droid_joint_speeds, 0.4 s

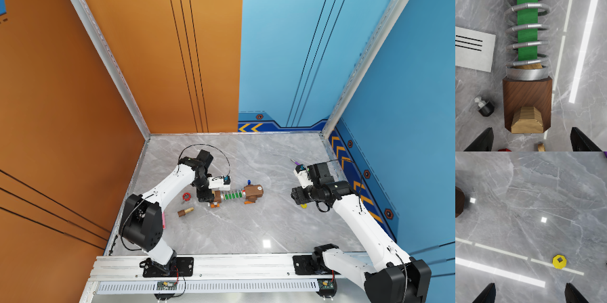R joints 10 62 53 -55 -3 -4, 248 -253 142, 41 11 -91, 26 -97 -1, 64. L joints -25 94 73 -62 13 57, 275 140 105, 1 -24 -97, -99 -13 2, 71. Camera -113 53 892, 63 0 -78, -1 -100 -2

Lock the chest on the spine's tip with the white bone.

[0.00, 0.00, 0.00, 0.00, 0.00, 0.00, 0.31, 0.00, -0.01, -0.01, 0.00, 0.00, 0.00, 0.25]
